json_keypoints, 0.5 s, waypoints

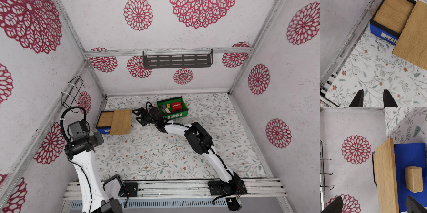R 432 238 134, 40 90 -18, -8 -17 -98, 80. L 208 420 228, 50 27 -82, 49 -87 2, 28. Camera -115 52 888, 64 1 -77, -2 -100 -3
{"right": {"points": [384.0, 130.7, 156.2, 436.2, 246.6, 183.2, 428.6, 229.8, 84.9]}, "left": {"points": [147.2, 387.7, 326.4, 219.2, 398.9, 228.1, 195.8, 440.7, 227.4]}}

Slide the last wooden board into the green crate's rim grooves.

{"right": {"points": [388.0, 138.9, 124.0, 437.7, 252.3, 140.9, 433.2, 243.1, 71.8]}, "left": {"points": [146.8, 388.2, 326.4, 218.8, 399.8, 228.3, 195.6, 441.1, 227.5]}}
